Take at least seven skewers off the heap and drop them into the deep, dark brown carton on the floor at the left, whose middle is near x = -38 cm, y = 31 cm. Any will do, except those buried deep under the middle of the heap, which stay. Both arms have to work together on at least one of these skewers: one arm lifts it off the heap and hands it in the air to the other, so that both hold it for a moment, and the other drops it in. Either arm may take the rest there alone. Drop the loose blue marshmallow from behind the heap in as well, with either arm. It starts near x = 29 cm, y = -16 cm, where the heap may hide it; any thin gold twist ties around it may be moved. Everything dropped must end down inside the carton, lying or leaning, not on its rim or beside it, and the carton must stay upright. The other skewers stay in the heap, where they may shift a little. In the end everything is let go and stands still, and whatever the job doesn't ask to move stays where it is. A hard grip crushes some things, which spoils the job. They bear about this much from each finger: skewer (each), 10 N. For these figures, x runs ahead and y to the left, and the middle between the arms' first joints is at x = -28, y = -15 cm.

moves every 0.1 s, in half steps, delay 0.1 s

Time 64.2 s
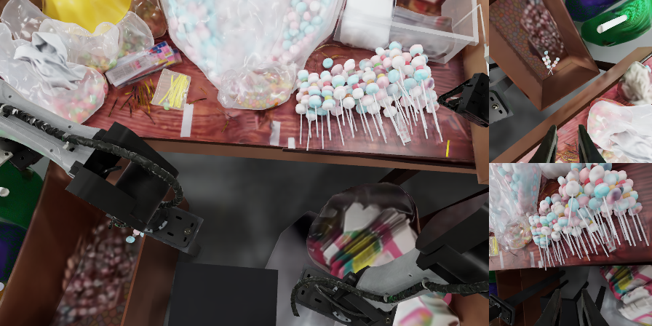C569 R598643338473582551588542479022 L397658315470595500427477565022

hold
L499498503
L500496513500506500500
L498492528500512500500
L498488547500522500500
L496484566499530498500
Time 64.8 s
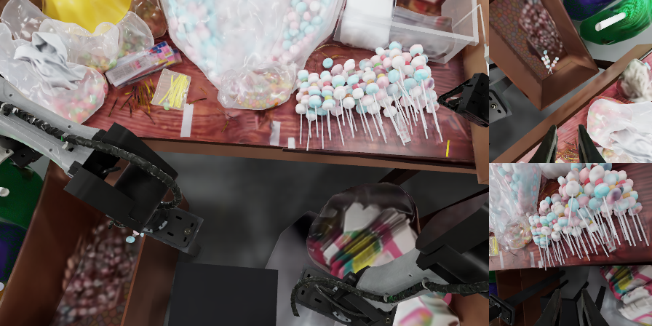C569 R598643338473582551588542479022 L397658317469595501430476567022

L501484582497536499500
L508482598497544497500
L520484611497550497500
L532484622495556497500
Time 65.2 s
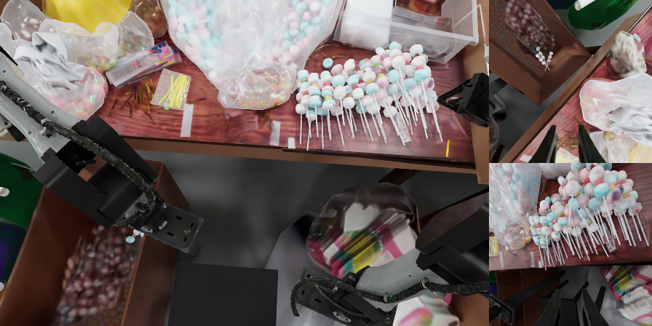C569 R598643338473582551588542479022 L397655331470595507444476579022

L550488631492562496500
L567490640492566496500
L588494644492568496500
L612498643491572497500
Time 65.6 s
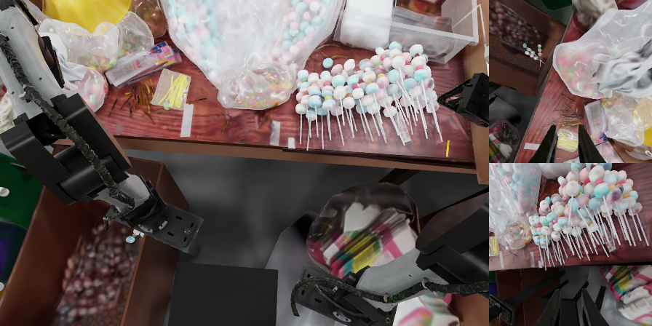C569 R598643338473582551588542479022 L405653355473595516474477594022

L637502641491574497500
L660508634489578499500
L682514618489578499500
L702522600489578499500
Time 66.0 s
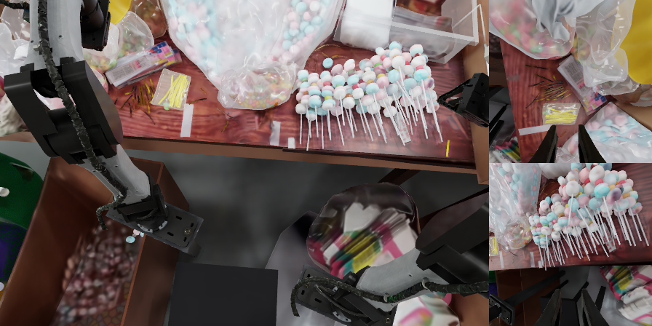C569 R598643338473582551588542479022 L429652380481595524514479597022

L718526580488578502500
L732532557488578502500
L742538528489578504500
L743544499489576504500
